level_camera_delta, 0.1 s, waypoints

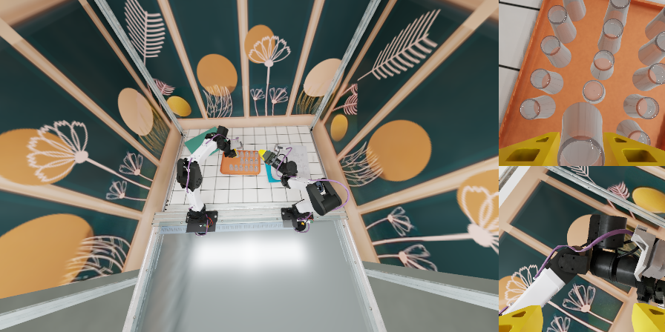R 54 653 462, -80 -33 50, -3 85 52, 51. L -114 800 560, 49 85 19, 25 8 -97, 25. Camera 946, -2 87 49, 100 2 0

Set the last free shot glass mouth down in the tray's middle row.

R500500501500500500501 L494526500500505516486
